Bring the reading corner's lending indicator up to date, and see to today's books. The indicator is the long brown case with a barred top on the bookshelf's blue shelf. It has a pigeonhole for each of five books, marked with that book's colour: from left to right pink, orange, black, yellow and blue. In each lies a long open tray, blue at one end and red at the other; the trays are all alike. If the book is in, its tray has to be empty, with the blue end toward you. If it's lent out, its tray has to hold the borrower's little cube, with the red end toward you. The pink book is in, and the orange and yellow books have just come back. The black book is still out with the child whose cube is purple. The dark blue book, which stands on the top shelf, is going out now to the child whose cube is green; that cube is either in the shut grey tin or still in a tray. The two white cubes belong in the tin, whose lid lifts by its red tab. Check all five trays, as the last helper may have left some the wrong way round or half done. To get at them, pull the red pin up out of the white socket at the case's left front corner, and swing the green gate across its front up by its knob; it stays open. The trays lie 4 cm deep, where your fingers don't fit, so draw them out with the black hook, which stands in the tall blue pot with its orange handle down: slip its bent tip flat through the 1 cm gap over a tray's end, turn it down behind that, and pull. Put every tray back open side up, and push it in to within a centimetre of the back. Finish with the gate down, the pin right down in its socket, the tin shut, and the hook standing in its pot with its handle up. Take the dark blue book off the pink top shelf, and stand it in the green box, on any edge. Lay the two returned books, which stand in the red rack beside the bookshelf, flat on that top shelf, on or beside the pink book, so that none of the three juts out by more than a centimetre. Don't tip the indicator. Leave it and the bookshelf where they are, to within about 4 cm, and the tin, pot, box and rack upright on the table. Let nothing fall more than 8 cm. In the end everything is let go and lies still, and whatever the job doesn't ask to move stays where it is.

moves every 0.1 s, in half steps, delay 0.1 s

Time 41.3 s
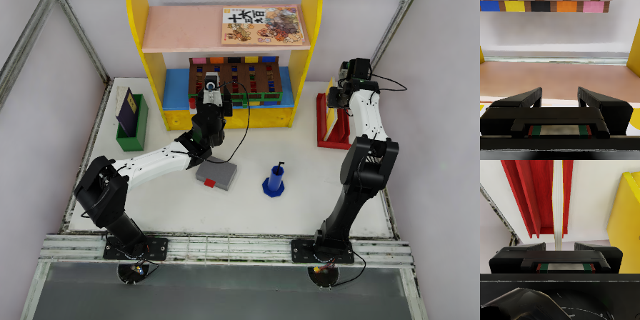C561 R592695418506579562401497513038 L481653402504493600400503504046

L478542501484498505500
L482536501488496505500
L484532501490496504500
L484528503492496504500
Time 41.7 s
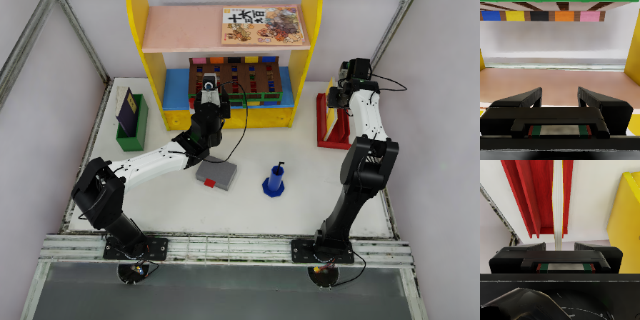C561 R592695418506579562401497513038 L480655402504498600400503504046

L484526503494496504500
L484524503494496504500
L484524501494496504500
L484524501494496504500
L484524503494496504500
L484524503494496504500
L484524503494496504500
L484524501494496504500
L484524501494496504500
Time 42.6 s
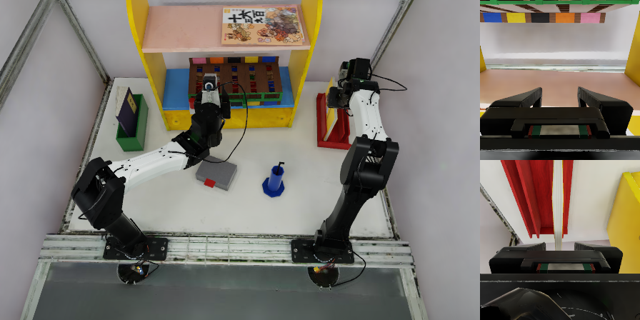C561 R592695418506579562401497513038 L480656402504498600400503504046

L486522501494496504500
L486516501496496502500
L486514501
L488514501
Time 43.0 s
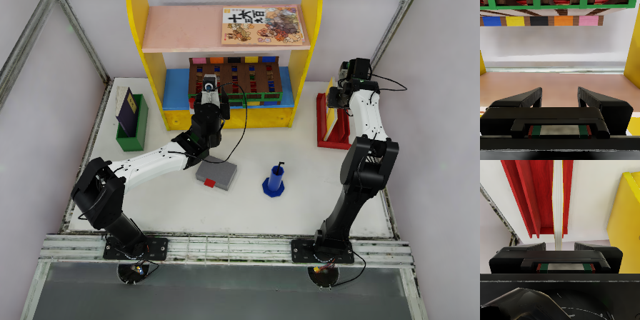C561 R592695418506579562401497513038 L479657402504499600400502504046

L488514501
L488514501
L488514501
L488514501
L488512501
L492508500
L494504500
L496502500
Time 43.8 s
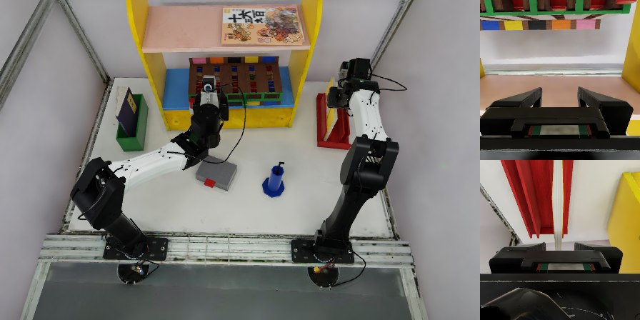C561 R592695418506579562401497513038 L479658402504501600400501503046

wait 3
R503518512
R503534524
R506548534
R506554542
R506542540
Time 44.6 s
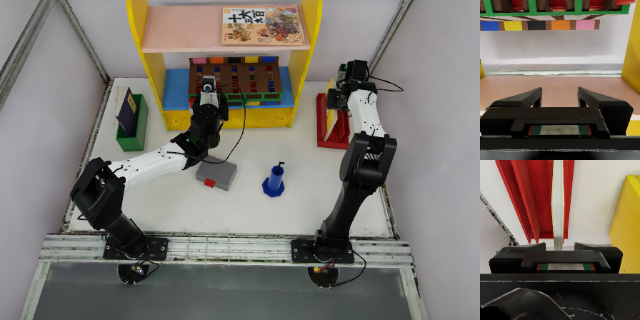C561 R592699420505580560401497513038 L478658402503501600400501503046

R506532538508502500500
R505512528508502500500
R505500522508502500500
R503498514506502500462
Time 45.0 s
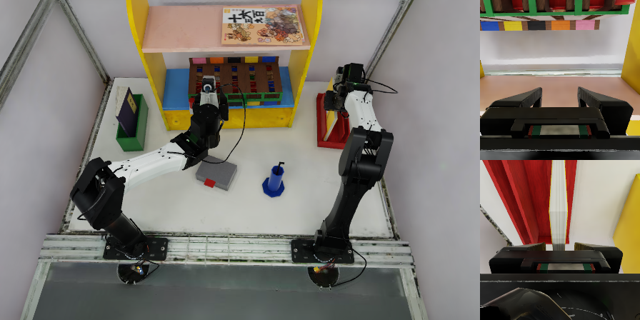C561 R593706424505580560401497513038 L478658402503501600400501503046

R503496512506502500462
R500496510506500500484
R502498510506500500489
R500498510504500500489
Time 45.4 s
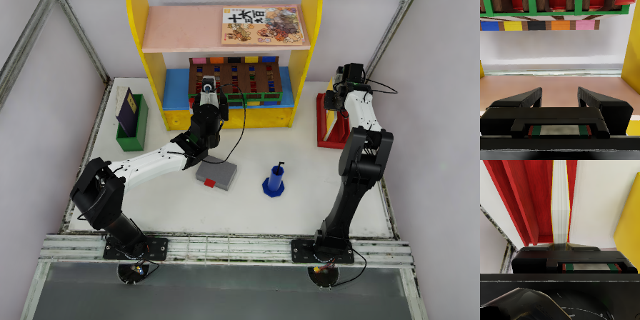C561 R593706425506580560401497514011 L478658402503501600400501503046

R500498510504500500489
R500462504
R500426500
R500390494
R500364492508500498490
R497358482510498498490
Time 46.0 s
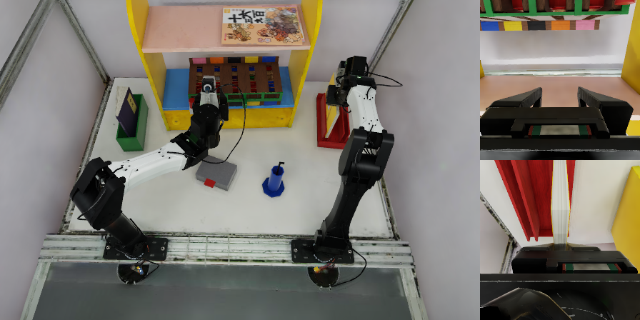C561 R593697425506580560401497514011 L478658402503501600400501503046

R495366472508496496490
R490374456511486487490
R486374449517478481490
R481378441523470475490
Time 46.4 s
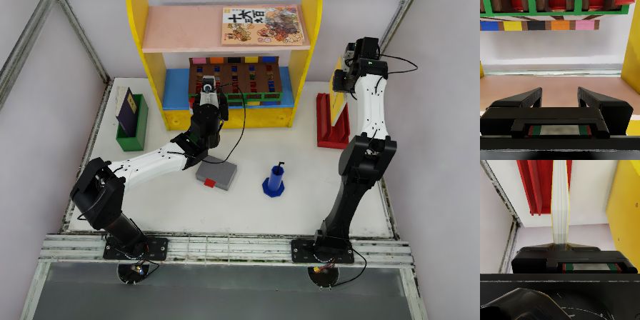C561 R592680423506577564401498512011 L478658402503501600400501503046

R479366441533466470490
R477364441539462468490
R476368447542460466490
R474370451546460466490
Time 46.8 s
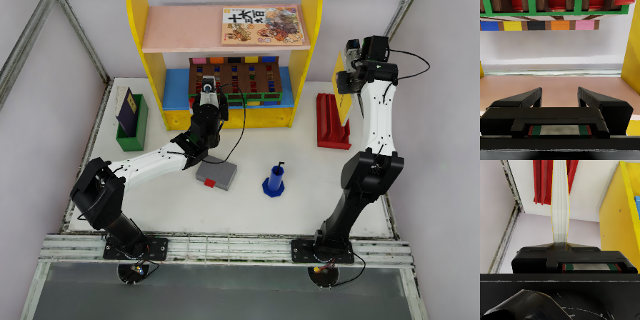C561 R590666412505572569401510497011 L478658402503501600400501503046

R472374449548460466490
R469372443548460466490
R465370438550458466490
R461370428552458466490
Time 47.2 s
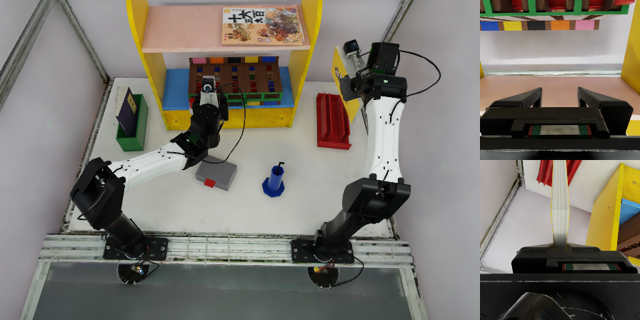C561 R586653402500562579405525481011 L478658402503501600400501503046

R458374420550458466490
R460386420549464468490
R463396426545466470490
R463412434541470474490
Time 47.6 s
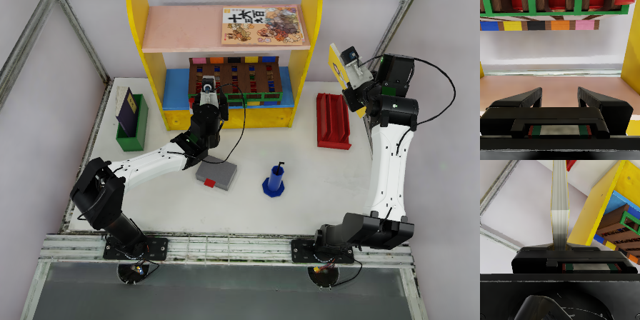C561 R581640388493549587414542470011 L478658402503501600400501503046

R455416440541468472490
R447416442543466470490
R436412455547464468490
R426408465550462466490
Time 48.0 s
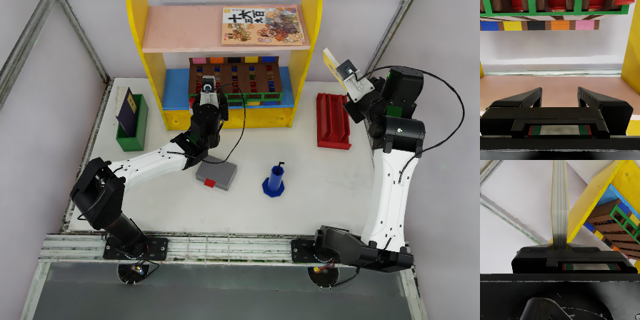C561 R576633378486540591424555465011 L478658402503501600400501503046

R419410484552460466490
R422412496552462466490
R422412510552466466490
R423410514554468465490
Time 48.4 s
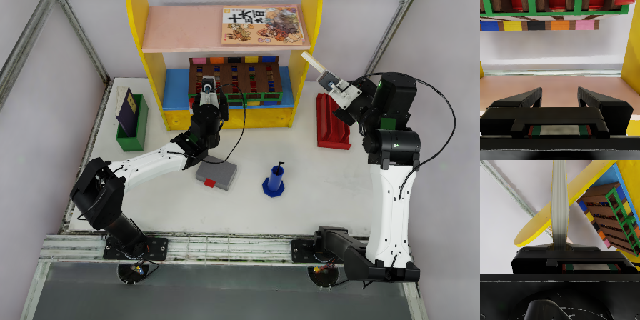C561 R563626375473530591442570459011 L478658402503501600400501503046

R423410522556470465490
R427412531557472467490
R428416539557472469490
R428412539557474471490
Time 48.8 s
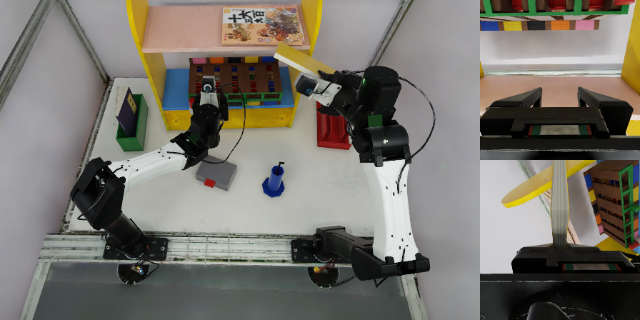C561 R550621379459522588462584461011 L478658402503501600400501503046

R451414524551482480490
R449406520553480482490
R445394519557478481490
R449394512553480486490
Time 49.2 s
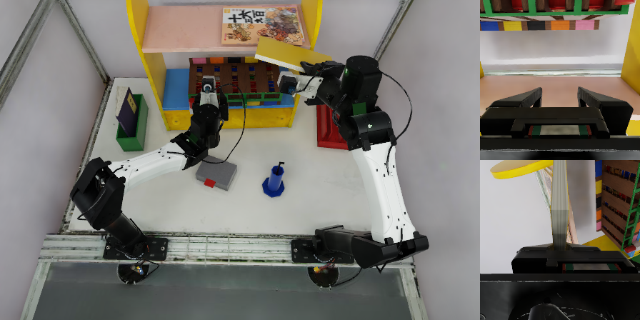C561 R541621385452520585476591465011 L478658402503501600400501503046

R441398517553476486490
R445404517549478486490
R445404517549478488490
R455412516546480490490
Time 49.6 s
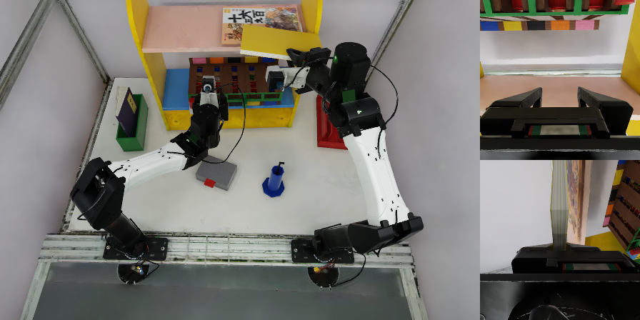C561 R533616391445516582489596474011 L478658402503501600400501503046

R469420513542484494490
R478422511538488498490
R482424507536490500490
R486424503534492502490
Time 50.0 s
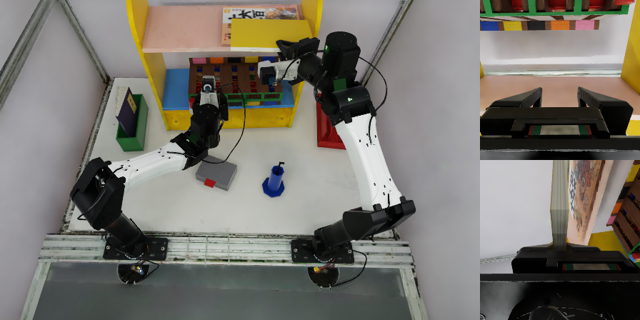C561 R526614397440514578497598480011 L478658402503501600400501503046

R490424498532492505490
R490424498532494505490
R490424498532494505490
R490426500532494505490
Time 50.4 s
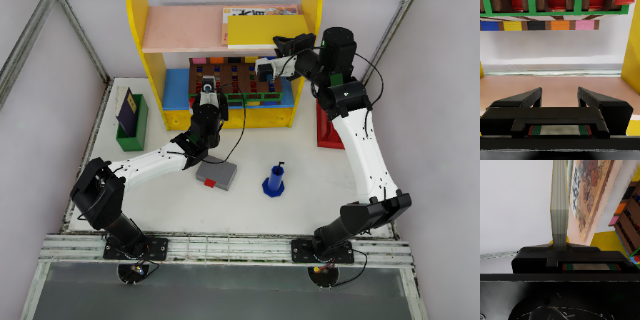C561 R524614400438513577500598482011 L478658402503501600400501503046

R494428496530494505490
R496428490528496505490
R499428484528496507490
R499428482528496507490
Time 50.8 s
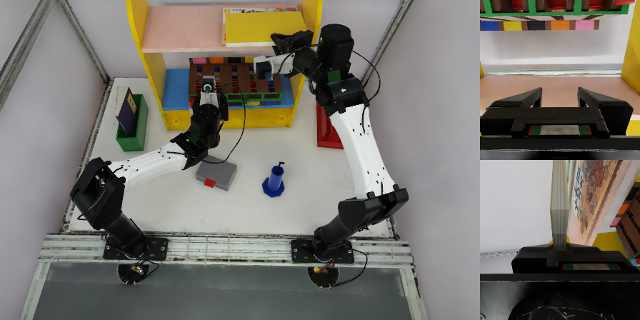C561 R523614402437513576501599484011 L478658402503501600400501503046

R501432482526498507490
R499432482526498507490
R501432484526498507490
R503432484526498507490
R503432484526498507490
R501432484526498507490
R499432482526498507490
R501432482526498507490
R501432484526498507490
R503432484526498507490
R500500500500500500490
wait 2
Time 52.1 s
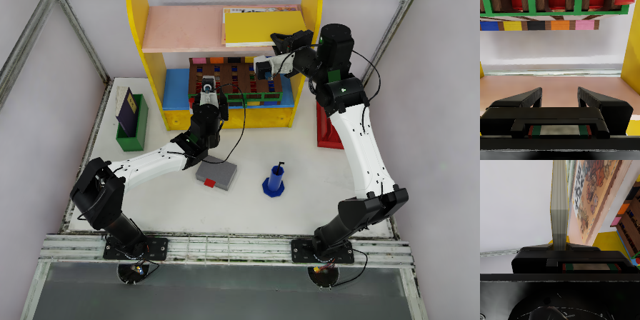C561 R523615402437514576501598483011 L478658402503501600400501503046

R500480496508500502490
R502474494510500504490
R502486498504500502490
R502496500502500500490
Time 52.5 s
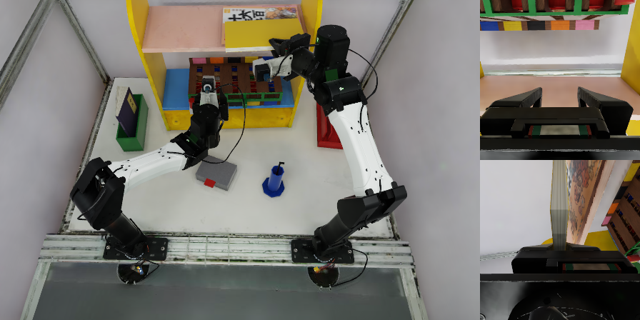C561 R523618403437519575503598478011 L478658402503501600400501503046

R500494498
R498486498
R500478498508500504490
R500476498510500504490
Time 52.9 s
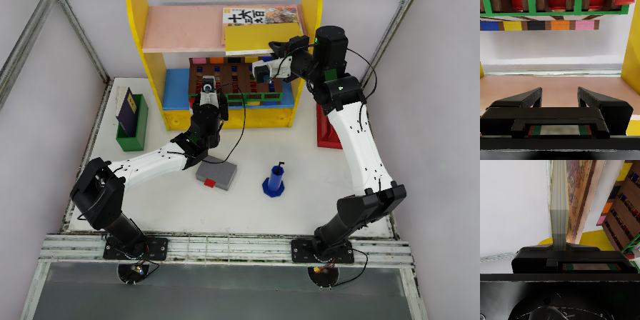C561 R523620403437522574504597475011 L478658402503501600400501503046

R500474498510500504490
R500474498510500504490
R502476498510500504490
R502474498510500504490
R500476498510500504490
R500474498510500504490
R500474498510500504490
R500474498510500504490
R500474498510500504490
R500474498510500504490
R501486516516500505490 L486516497490500500500
R500496534522500507490 L472530493478502501500
R498512554528498507490 L453548490466502502500
R499518564530496509490 L445562487456504500500
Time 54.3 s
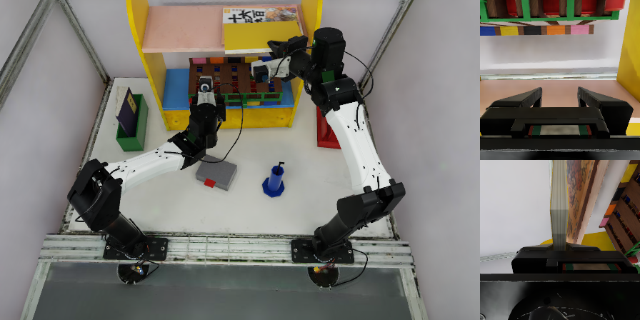C561 R522623406437518575503598478011 L475660402501506600400501501046

R499514564534496508490 L447580482450506500500
R497516558534496506490 L449592480444508503500
R496520536526496505490 L451600484442510503500
R497526520520498503490 L451600488442510501500
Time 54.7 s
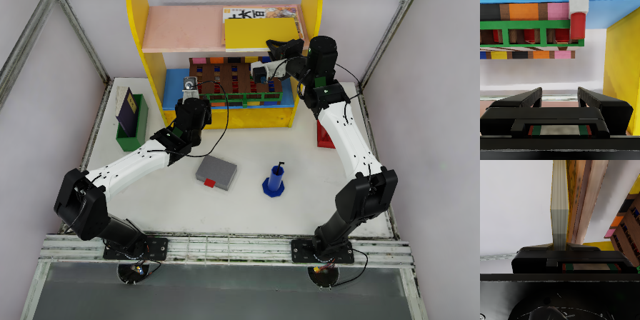C561 R522628415436509576500599488011 L465665402501523597400502500046

R498518508512498501490 L473570489458510498500
R500520504506498502490 L495556512472510497500
R500524500 L510546540484510495500
R500524500 L512532543492508496500
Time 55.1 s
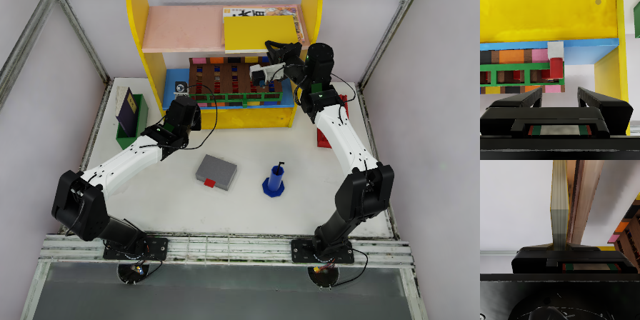C561 R522631417436501576499600497011 L457679403502546589400501502046

R502522500 L515532555496506496500
R502524498492498500490 L523522559502506496500
R502524498492498500490 L523510561506506496500
R502524498492498500490 L521504555506506498500
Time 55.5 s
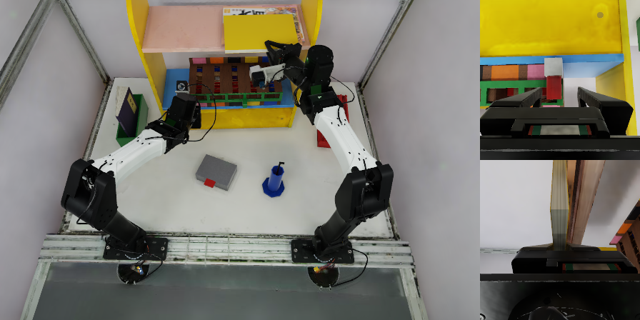C561 R522631417435499576498600500011 L456687409502551586400502501046

R502522498492500500540 L520496543506506498500
R502524498492500500540 L520490537508506498500
R521524475492500500540 L517492531508506498500
R538530450490500498535 L515496527506506498500
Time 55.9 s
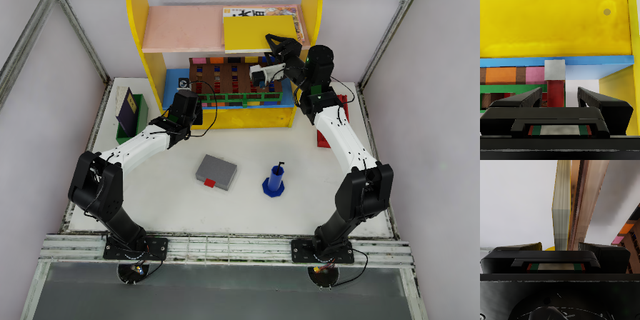C561 R522631417435498576498600501052 L457688414503551586400503502046

R536526452488500499529 L515496523504504500500
R541512440490500504479 L515496521
R541520434486500507467 L515494521
R543540436482500507481 L513494519
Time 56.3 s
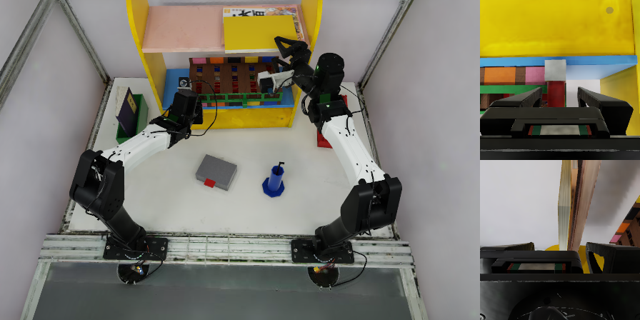C561 R527630411436497577498600502069 L457688415503550586400503502046

R541542442475506517500 L513494517
R536548446469510527500 L513496517
R536558448464514538500 L513496517
R542558450462518542500 L513496517
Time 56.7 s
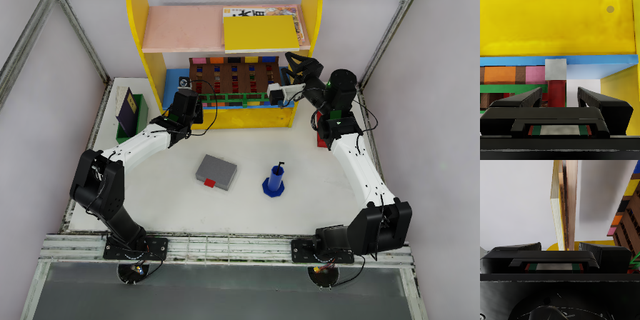C561 R534633399438496578489599496050 L457688415503550586400503502046

R546554454460520544500 L513496517
R548550458460522544500 L513494517
R548556458458522546500 L511496514
R548566458456522546500 L506496508
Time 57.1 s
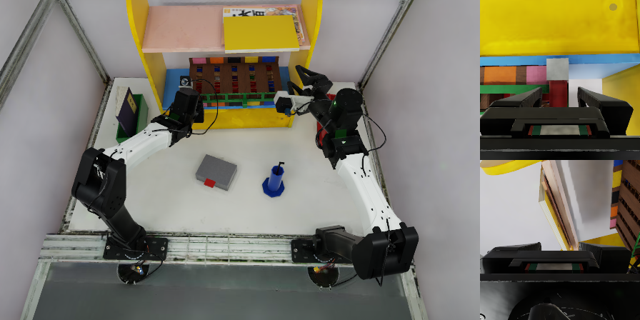C561 R540636390445493583468594486050 L458688416503550587400503502046

R548576458452524544500 L506494506
R548578460452524544500 L504496506
R548580460450524544500 L504496506
R550584460450524544500 L504496506
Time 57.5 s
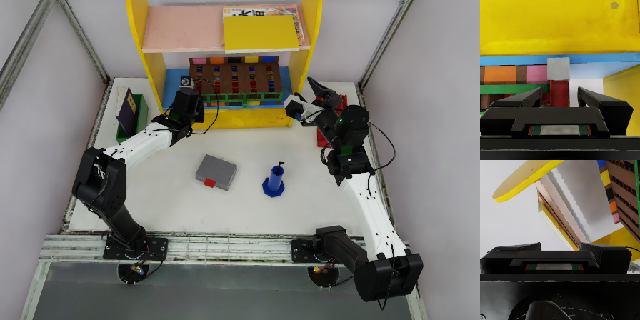C561 R547639382454493588447582479050 L458688416504550587400502503046

R550588458450522544500 L504496506
R548590458448522544500 L504496506
R546592456448522546500 L504496506
R544592456448522546500 L504496504
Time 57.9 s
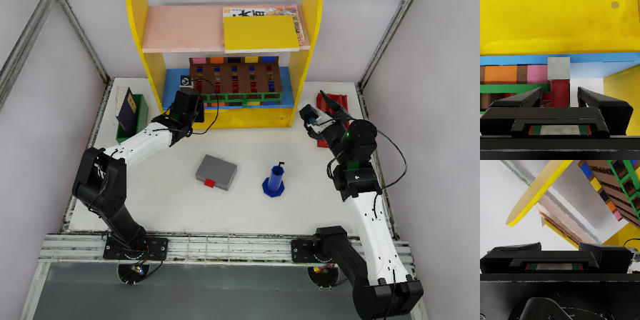C561 R554643374463496593429566474050 L458688417504550587400503503046

R544596454448522546500
R544596454448522544500
R544594452448520544500
R542598454446520547500
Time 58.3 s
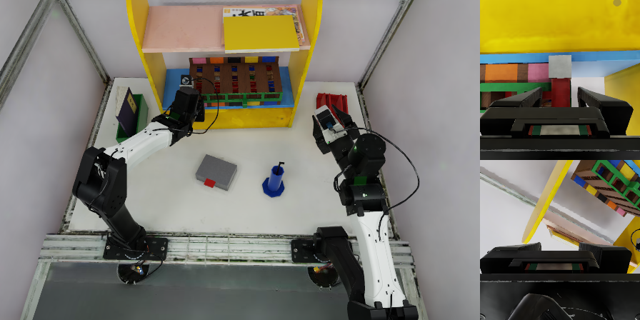C561 R561647366472501596414545475050 L458688417504549587400503503046

R538596450448518546500
R528586449452514544500
R516574457460508536500
R508566462463506532500
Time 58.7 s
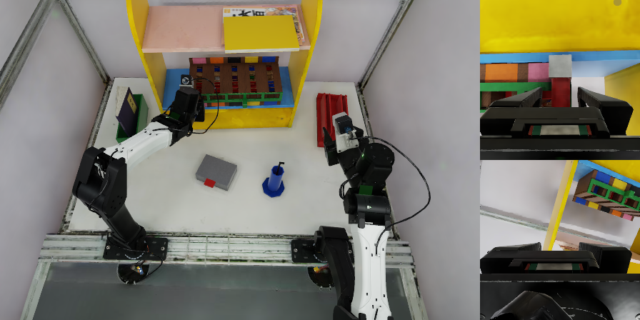C561 R568655359482511598405523480050 L458688417504549587400503504046

R504554464469502529500
R504546466473502525500
R501540468475502523500
R493538474479498519500
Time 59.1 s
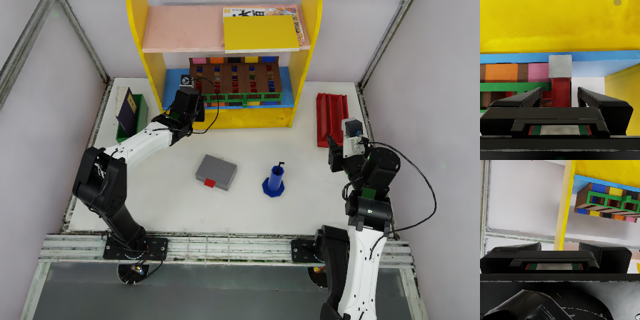C561 R571659356486518597402511483050 L458688417504549587400503504046

R493536474479498517500
R499534474481500517500
R499534472481500517500
R495532474483500517500
